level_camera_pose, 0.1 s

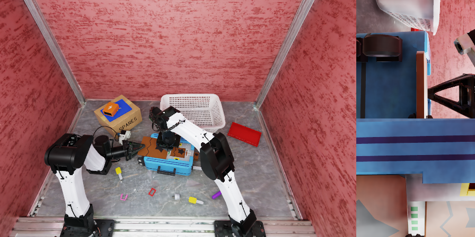R -33 783 462, -1 100 0, 99 1 -17, 0. L -165 795 482, 93 11 34, 12 -99 -2, 6. Camera 882, 1 77 64, 100 -1 0
R492696366499600500599501483000 L459699371593511534512401498006

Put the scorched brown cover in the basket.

R494689365499600501599501483000 L457696370593512534513401498000
